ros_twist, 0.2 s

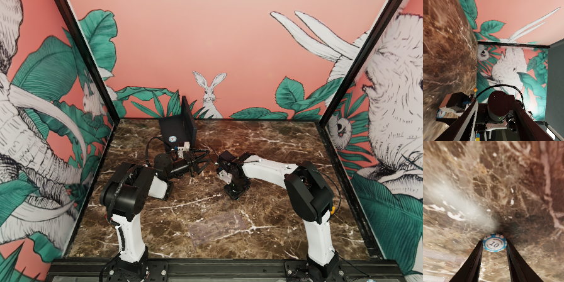R 289 -50 13, 1 0 -100, 66 -75 0, 39. L 379 73 167, 43 -90 5, 5 8 100, 56. Camera -124 67 878, 64 -1 -77, 0 -100 2

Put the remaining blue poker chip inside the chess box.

right_twist: {linear: {x: 0.000, y: -0.003, z: 0.012}, angular: {x: 0.02, y: -0.02, z: 0.01}}
right_gripper: {position: 0.035}
left_twist: {linear: {x: 0.000, y: 0.000, z: 0.000}, angular: {x: 0.00, y: 0.00, z: 0.00}}
left_gripper: {position: 0.056}
